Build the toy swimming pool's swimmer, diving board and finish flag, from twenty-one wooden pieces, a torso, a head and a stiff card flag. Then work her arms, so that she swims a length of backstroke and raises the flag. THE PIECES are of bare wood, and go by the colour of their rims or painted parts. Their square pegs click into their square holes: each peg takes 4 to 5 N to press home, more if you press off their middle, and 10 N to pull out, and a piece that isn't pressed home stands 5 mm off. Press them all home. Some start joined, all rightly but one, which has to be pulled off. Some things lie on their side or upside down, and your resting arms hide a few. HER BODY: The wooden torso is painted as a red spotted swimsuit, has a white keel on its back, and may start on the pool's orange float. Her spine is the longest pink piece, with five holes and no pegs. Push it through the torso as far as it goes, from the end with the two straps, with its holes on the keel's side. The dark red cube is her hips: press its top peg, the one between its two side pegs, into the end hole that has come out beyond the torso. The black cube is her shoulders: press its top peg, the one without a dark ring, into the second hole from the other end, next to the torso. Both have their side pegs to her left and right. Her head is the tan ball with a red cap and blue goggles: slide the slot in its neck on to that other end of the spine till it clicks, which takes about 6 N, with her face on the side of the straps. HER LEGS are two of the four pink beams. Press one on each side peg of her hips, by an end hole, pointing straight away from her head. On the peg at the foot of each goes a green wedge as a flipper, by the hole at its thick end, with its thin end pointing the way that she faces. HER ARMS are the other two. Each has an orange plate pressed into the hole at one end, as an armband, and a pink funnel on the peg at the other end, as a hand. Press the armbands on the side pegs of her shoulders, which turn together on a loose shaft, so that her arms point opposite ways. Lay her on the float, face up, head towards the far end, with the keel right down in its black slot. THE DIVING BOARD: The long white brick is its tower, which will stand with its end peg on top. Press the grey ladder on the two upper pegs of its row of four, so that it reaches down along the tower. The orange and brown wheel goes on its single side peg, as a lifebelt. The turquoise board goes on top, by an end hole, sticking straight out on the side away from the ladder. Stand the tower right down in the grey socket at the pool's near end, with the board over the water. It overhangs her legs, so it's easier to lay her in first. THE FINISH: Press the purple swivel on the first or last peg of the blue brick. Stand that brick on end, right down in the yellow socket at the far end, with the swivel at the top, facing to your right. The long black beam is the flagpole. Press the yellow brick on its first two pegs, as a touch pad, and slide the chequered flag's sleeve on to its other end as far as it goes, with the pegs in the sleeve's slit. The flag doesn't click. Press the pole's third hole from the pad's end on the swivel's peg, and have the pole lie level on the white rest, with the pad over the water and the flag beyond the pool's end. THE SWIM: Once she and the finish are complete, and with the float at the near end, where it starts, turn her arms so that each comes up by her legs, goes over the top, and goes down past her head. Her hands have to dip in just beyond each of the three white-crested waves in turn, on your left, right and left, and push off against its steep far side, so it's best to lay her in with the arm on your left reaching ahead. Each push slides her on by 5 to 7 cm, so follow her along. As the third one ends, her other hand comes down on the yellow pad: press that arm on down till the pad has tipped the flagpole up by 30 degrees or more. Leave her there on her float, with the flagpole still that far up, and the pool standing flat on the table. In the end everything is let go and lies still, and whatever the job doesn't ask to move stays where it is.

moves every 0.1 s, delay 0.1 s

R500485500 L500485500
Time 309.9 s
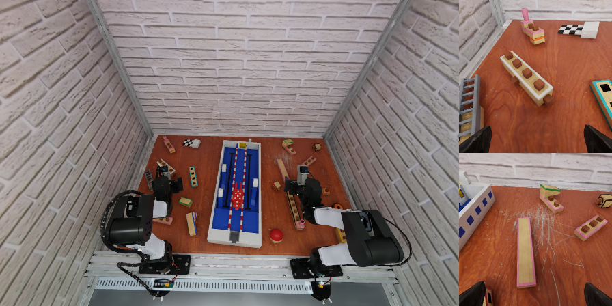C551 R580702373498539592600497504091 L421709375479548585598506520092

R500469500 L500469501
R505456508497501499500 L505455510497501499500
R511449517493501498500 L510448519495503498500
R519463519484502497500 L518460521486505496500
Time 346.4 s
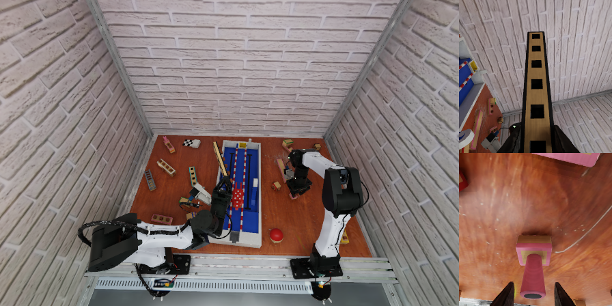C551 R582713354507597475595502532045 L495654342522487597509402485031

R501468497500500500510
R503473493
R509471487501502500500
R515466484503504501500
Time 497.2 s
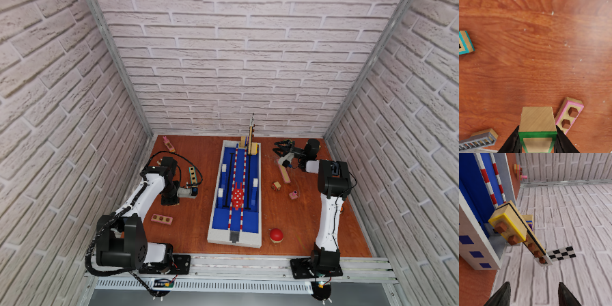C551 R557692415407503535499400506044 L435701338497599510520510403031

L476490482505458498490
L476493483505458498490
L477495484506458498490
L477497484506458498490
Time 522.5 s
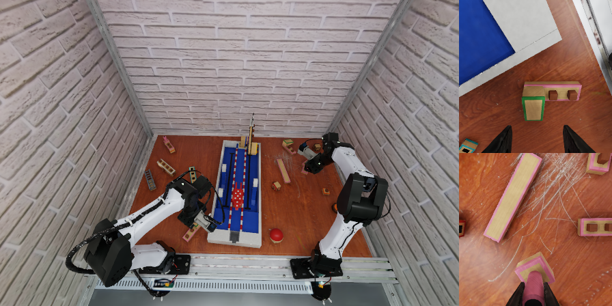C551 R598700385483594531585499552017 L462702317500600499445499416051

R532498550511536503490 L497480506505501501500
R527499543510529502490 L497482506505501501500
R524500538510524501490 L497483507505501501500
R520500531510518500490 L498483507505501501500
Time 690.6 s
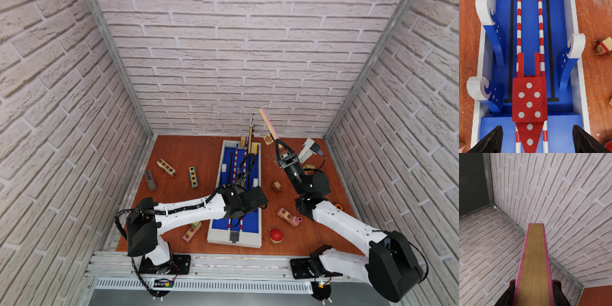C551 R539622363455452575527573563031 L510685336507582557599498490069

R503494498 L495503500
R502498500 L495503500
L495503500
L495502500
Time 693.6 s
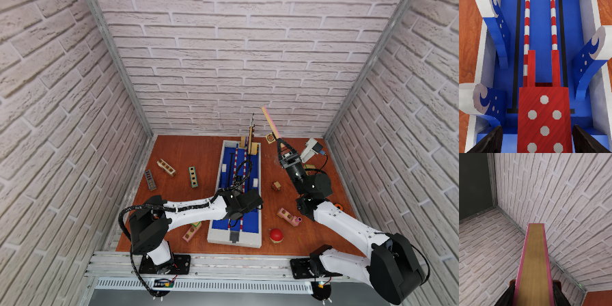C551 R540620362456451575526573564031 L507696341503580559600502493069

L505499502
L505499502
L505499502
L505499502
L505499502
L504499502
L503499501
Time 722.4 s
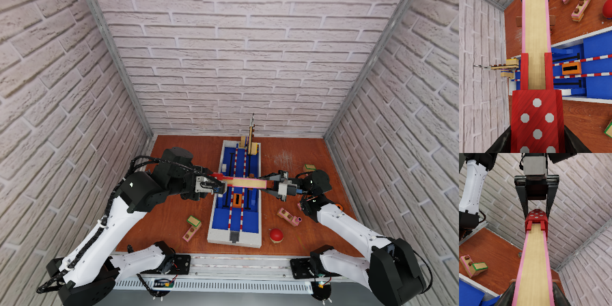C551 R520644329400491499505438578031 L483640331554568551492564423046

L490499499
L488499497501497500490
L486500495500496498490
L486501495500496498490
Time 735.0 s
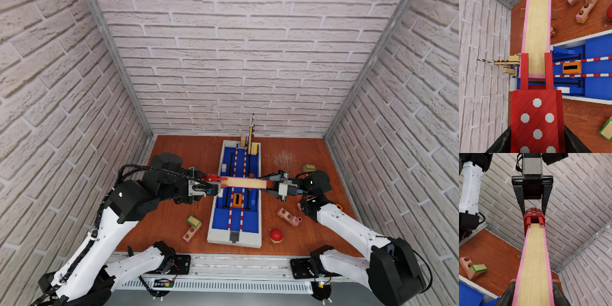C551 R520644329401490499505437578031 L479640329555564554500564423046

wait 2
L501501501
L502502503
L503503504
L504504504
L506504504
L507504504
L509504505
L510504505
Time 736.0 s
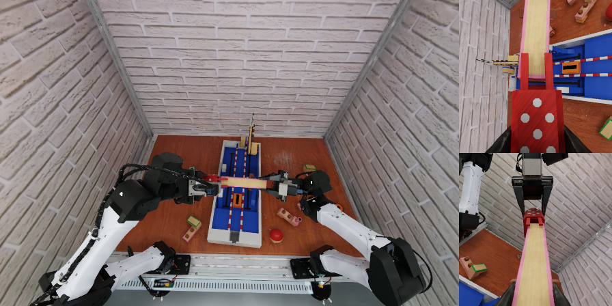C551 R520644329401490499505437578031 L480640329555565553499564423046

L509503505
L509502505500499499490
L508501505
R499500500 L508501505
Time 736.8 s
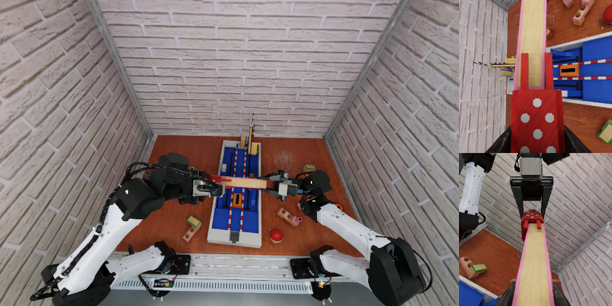C551 R520644329401490499506438578031 L482641328555565552499563422046

L505499505
L505499506
R500501498 L505498507
R500502497500498499490 L504496507
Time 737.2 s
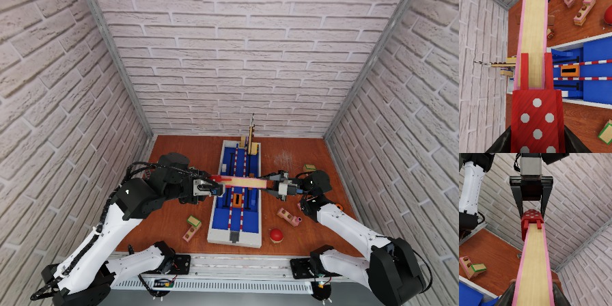C551 R520644330401490500506438578031 L482641329554565553500563422046

R499503495500497499490 L504494508502499498490
R499503493500496499490 L505491508503500497490
R498503491500494498490 L505489508504500497490
R498504489500493498490 L505487508505500496490
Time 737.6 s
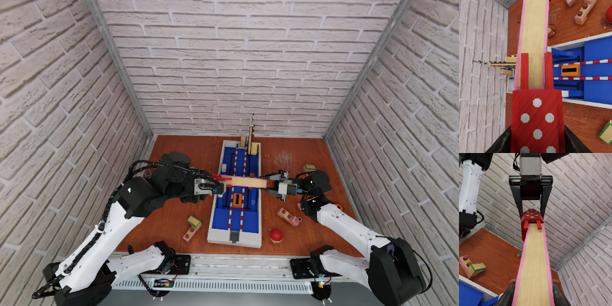C551 R521644330401490501507438578031 L482641330554566553500563422046

R498504488500493498490 L505487508505500496490
R498505487500492498490 L505486508506500496490
R498505487500492498490 L506486507505500496490
R498504488500493498490 L505488506505500496490
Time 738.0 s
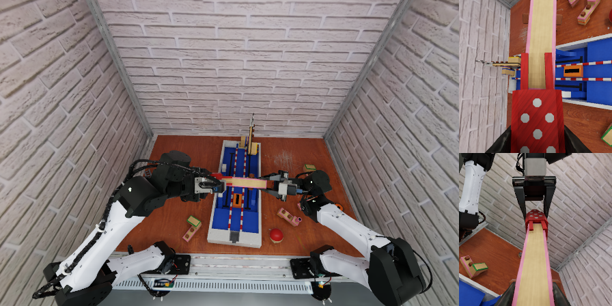C551 R521645330400490500506438579031 L483641331554565554501563423046

R498504489500494498490 L505488505504501498490
R498504489500494498490 L505488505504501499490
R498503490500494498490 L506488505504502500490
R498503490500495499490 L505489504504502501490
R498502491500495499490 L505489503504502502490
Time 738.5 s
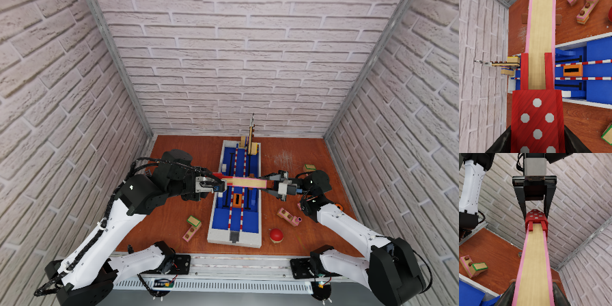C551 R521645330400490500506439579031 L483641331553566552499563422046

R498501492501495499490 L504490502503503503490
R498500493501496499490 L503492501502503502490
R498499495501497500490 L503494499502503501490
R499498496501498500490 L503496498
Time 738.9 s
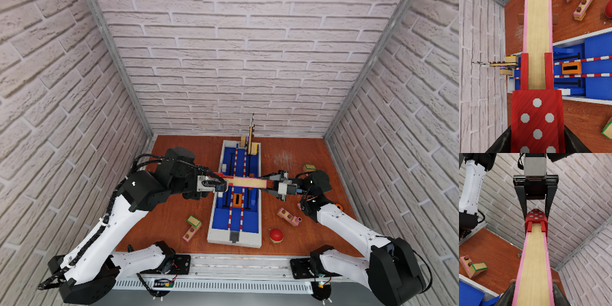C551 R521645330400490500506439579031 L484640331551569551495562422046

R499497497502499500490 L502498497501502500490
R499498497 L501497497
R499498497 L501497497
R499498497 L501497497
R499498497 L501497497
R499498497 L501498498
R499498497 L501497498
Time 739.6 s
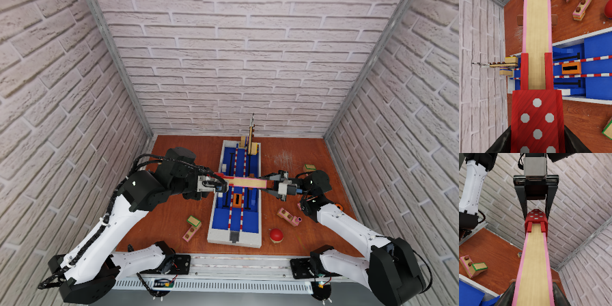C551 R521645330400490500506438578031 L484640331552569551494563422046

R499498498 L501497498
R499498498 L501497498
R499497498 L501497498
R500497498 L501497498
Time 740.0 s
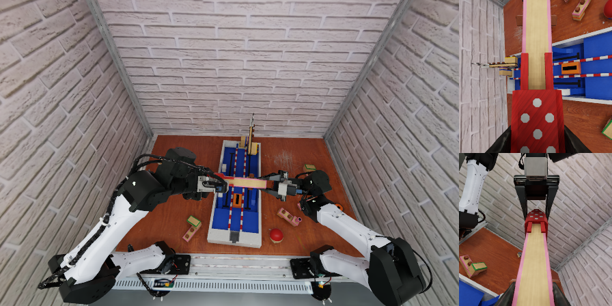C551 R520645330400490500506438578031 L484641331552569551494562422046

R500497498 L501497498
R500497498 L501497498
R500497498 L501497499
R500497499 L501497499
R500498499 L500497499
R500498499 L500497499
R500498499 L500497499
R500498499 L500497499
R500498499 L500497499
R500498499 L500497499
R500498499 L500497499
R500498499 L500497499
R500498499 L500497500
L500498500
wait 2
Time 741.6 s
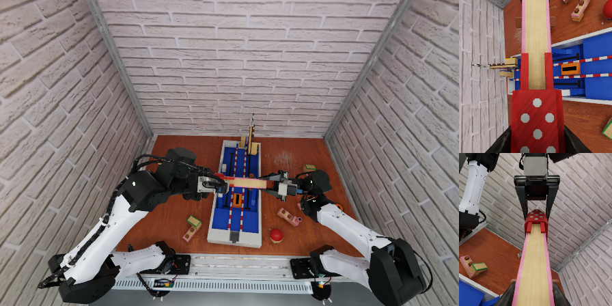C551 R520644329400490499505438578031 L484640331552569551493563422046

R500499500500500500508
hold
hold
hold
hold
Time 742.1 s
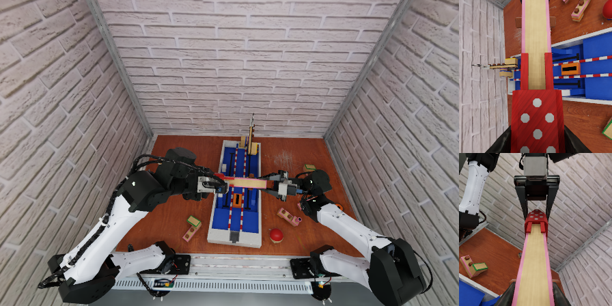C551 R520644329400490499505438578031 L484640330553568551493563423046

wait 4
R498503499499499500500 L509495498500504496490
R497505498497498499500 L517491496500508493490
R497506498497498499500 L521489495500509491490
R497506499497498499500 L521489496500509491490
R498507499497498499500 L521488496501509491490
R497507499497498499500 L522488496500509490490
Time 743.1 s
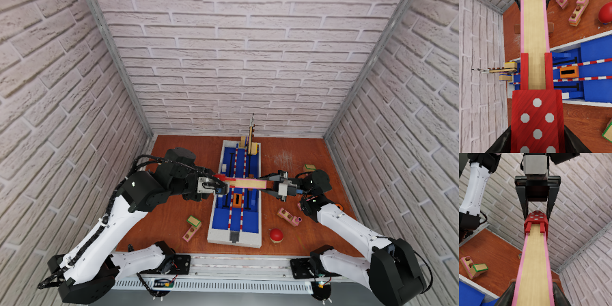C551 R520644329400490498504437578031 L485640329555568549491563423046

R497506499497498499500 L523487496500509490490
R496506499497499499500 L524488496500509490490
R495506499497499499500 L525488496500509490490
R494506499497499499500 L526489496500509490490
R493506499497499499500 L527489496500509490490
R492506499497499499500 L528489496500508490490
R491506499497499499500 L530489496500508490490
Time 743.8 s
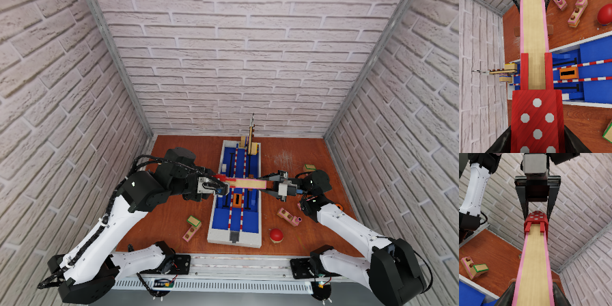C551 R520644329400490498504438578031 L486640329555568549491563423046

R490506499497498499500 L531489496500509490490
R490505499497498499500 L532489496499509490490
R489505499497498499500 L533489496499510490490
R488505499497498499500 L534490496499510490490
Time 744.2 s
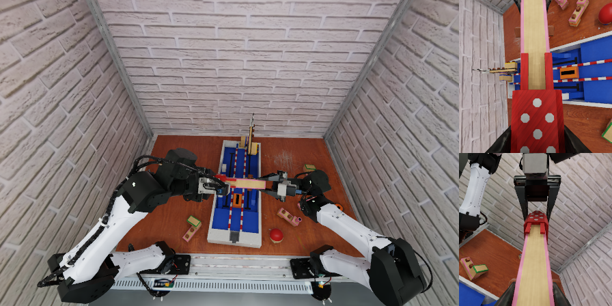C551 R519643329401490498505437578031 L486639329554568550492563423046

R488506499497498499500 L534490495499510490490
R488507499497498499500 L535490494499511489490
R488507499497498499500 L536490494499511489490
R488506499496498498500 L537490494499512489490
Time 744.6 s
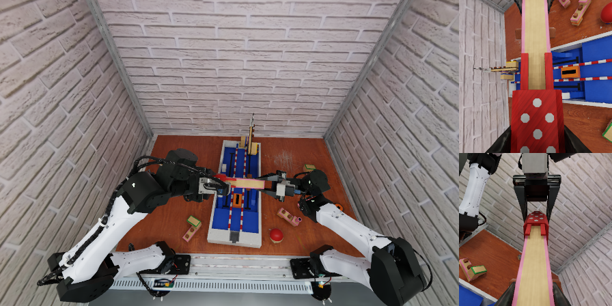C551 R518643328401490498505437578031 L486639329554568551493564423046

R488506499496498498500 L538490494499512489490
R487506499496498498500 L539491495498512489490
R489507500496498499500 L538491495498512489490
R491508500497498499500 L537490495498512488490
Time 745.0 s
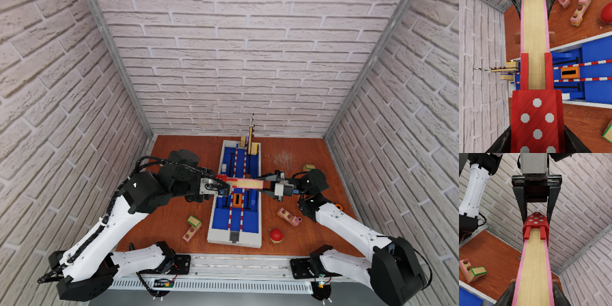C551 R517643328401490498505437578031 L487639329554568550492563423046

R492508500497498499500 L534490495499511489490
R493507499497498499500 L533490495499511489490
R493506499498498499500 L533490494499511489490
R493506499498498499500 L533490494499511489490
R493506499498498499500 L533490494499511489490
R493506499497498499500 L533490495499511489490
R493506499498498499500 L533490495499511489490
R493506499498498499500 L533490495499511489490
R494507502497500499500 L530490497500510490490
R495508504496501499500 L527490498500508490490
R495507504496501499500 L529489497500509489490
R495507503496500499500 L531488496500511488490
R495507503496500499500 L533488496499512488490
R495507503496500499500 L535487495499512487490
R494507502496500499500 L536487495499512487490
R492507502496500499500 L537487495499512487490
R491507502496500499500 L538487494499512487490
R490507502496500499500 L539488494499512487490
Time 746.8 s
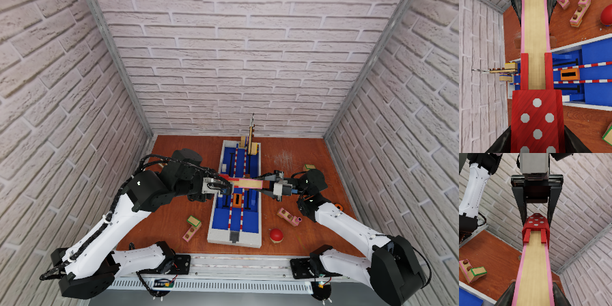C551 R516643329400490498505438578031 L488640330554568550492563422046

R490507502496500499500 L540488494499512487490
R489507503497500499500 L540488494499512487490
R489507503497500499500 L541488494499512487490
R489507503497500499500 L539487494499512487490
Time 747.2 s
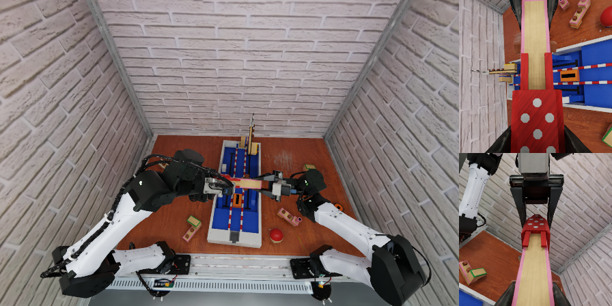C551 R515643329401490499505438579031 L490640330554568550493562422046

R489507502497500499500 L540487493499512487490
R489507502497500498500 L539487493499512488490
R489507502497499498500 L538487493499512488490
R490508503497500498500 L536488493499511488490
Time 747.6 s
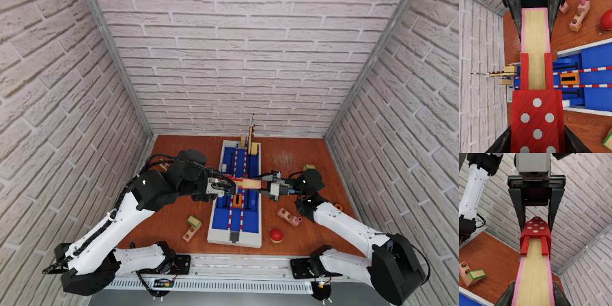C551 R513642328401490499505438578031 L492640329555568549492562422046

R491510503497500498500 L533489492499511489490
R490510503497500498500 L533489492499510489490
R490510503496500498500 L534489492499510489490
R489510504496500498500 L535489492499510489490
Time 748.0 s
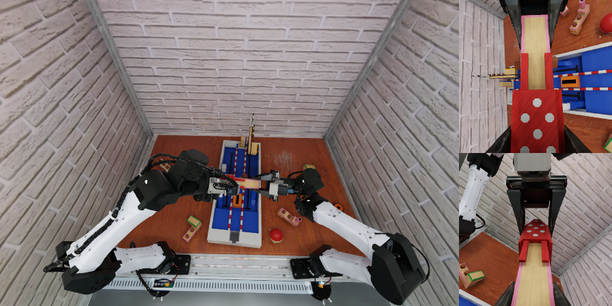C551 R512642328401490498505438578031 L493640329556567549492563422046

R490511504496500498500 L534490493499510490490
R489511504497500498500 L535490493499510490490
R490511504497500498500 L534490493499510490490
R490510504497500498500 L533489492499510490490
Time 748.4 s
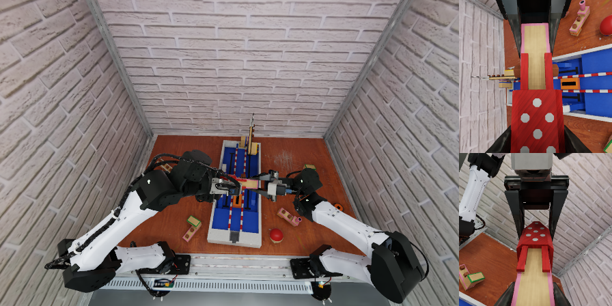C551 R511642328401490498505438579031 L495640329556567548492562422046

R490510504497500498500 L533489492499510490490
R490510504497500498500 L533489492499510490490
R489510504497500498500 L534489492499511490490
R488510504496501498500 L535490492499511490490
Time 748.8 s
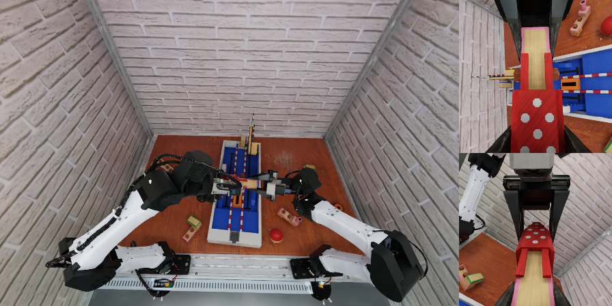C551 R511642328401490498505438578031 L495640329555567549493563422046

R488510503496501498500 L536490491498511489490
R489510503496501498500 L536490491498511489490
R490510503496500498500 L537490491498512489490
R490510503496500498500 L537490491498512489490
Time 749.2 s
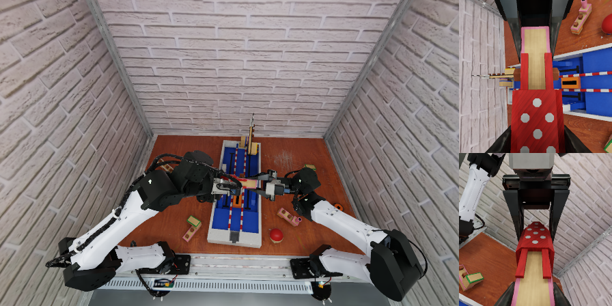C551 R510642328401490498505438578031 L495640329554568550493563423046

R490510503496500498500 L537490491498512489490
R490510503496500498500 L537489491498512489490
R490509503496500498500 L537489491498512489490
R490510503496500498500 L537489491498512489490
R490510503496500498500 L537490491498512488490
R490510503496500498500 L537490491498512488490
R494507503497500499490 L520494496499506494490
R498504502499501499490 L503499500500501499490
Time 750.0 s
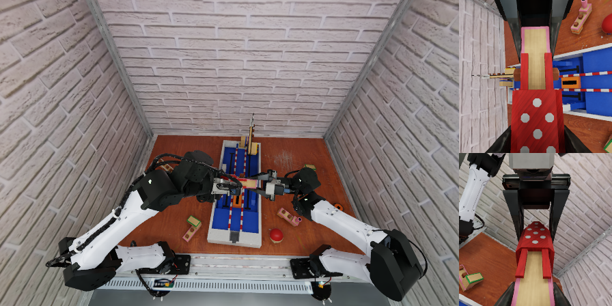C551 R510642328401490498505438578031 L495640329554568550493563423046

R497504502 L503499500
R497504502 L504499499
R497504502498501499517 L504499499
R497504502498501499517 L505499500
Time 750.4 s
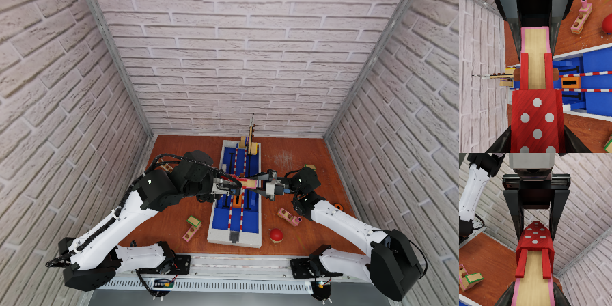C551 R510642328401490498505438578034 L495640329555567550493563423046

R498504503498501499513 L504499500
R499503505 L503500500
R499502505 L502501501
R500502505
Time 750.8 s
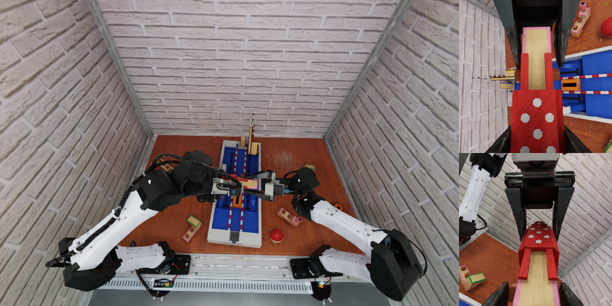C551 R510643328400491497503439579047 L495640329556567549493563423046

R522505505
R544507505
R559511504498502500531
R559512498497499500531
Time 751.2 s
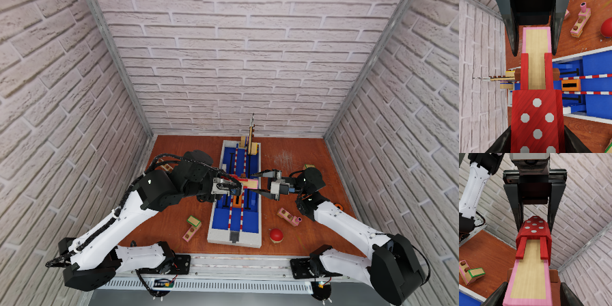C551 R520643331401490502508438578061 L496639329556567549493563423046

R540516497487498500516
R525519499479499500500
R516524504467503500500
R514527511459507500500
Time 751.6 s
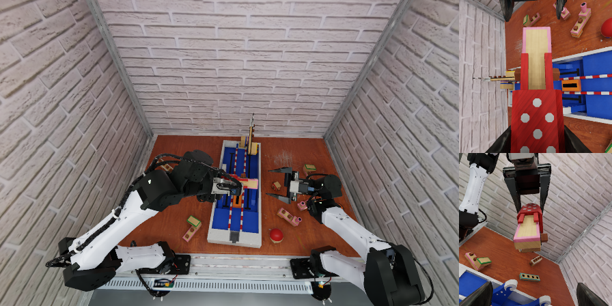C551 R531647331401490504509449586077 L496640329556567549493563423046

R515531518453511500500
R514534522449513500500
R514539526446516500500
R515542527445518499500
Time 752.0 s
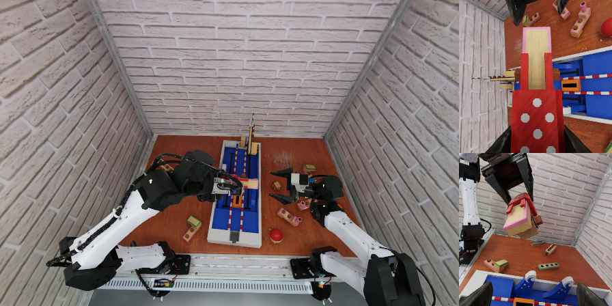C551 R534652334401494516516486598077 L496640329556567549493563423046

R516544527445519499500
R517543527446520499500
R517541527447521498500
R518537526449521498500
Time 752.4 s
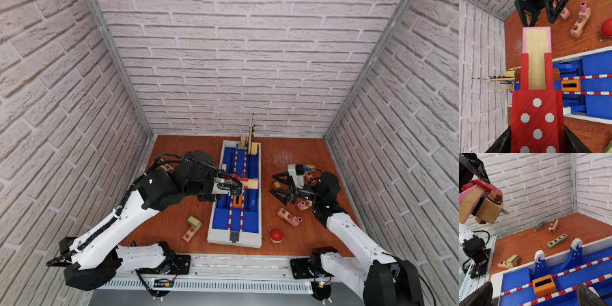C551 R538662341405507532532534588077 L496640329556567549493563423046

R518538525450522498500
R519542525449523497500
R519545524449524496500
R520544523450524496500
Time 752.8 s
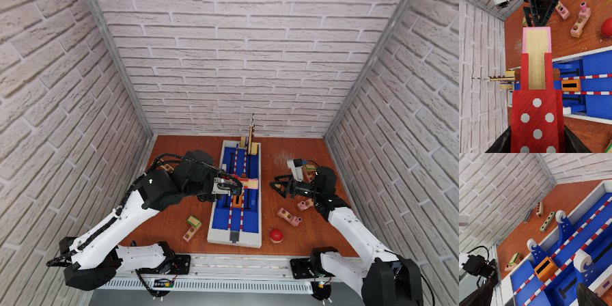C551 R542670348413526542548567557077 L496640329556567549493563423046

R521543521451525495500
R521543520452526494500
R522543519453527492500
R522543518454527491500
